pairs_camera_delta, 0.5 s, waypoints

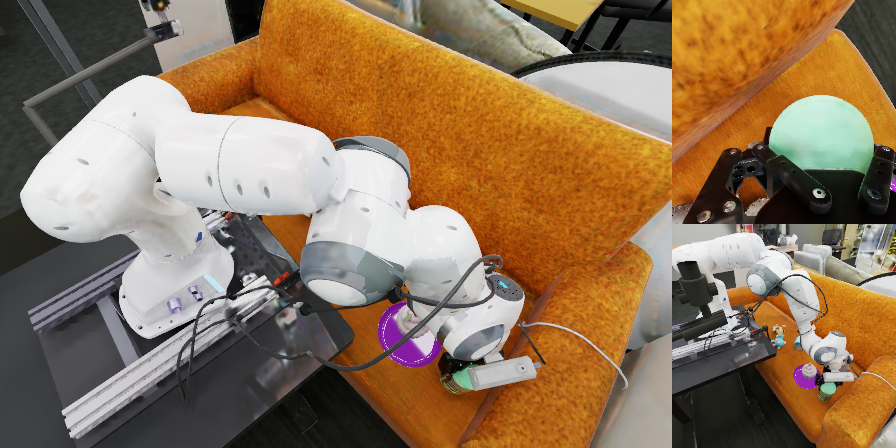R 318 373 926, 1 74 67, -99 12 -12, 84. Camera 1056, 0 -56 -83

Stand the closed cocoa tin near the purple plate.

position x=-4 y=+13 z=+11 rotation rx=-0.1 ry=+0.3 rz=+0.0 grip=-40
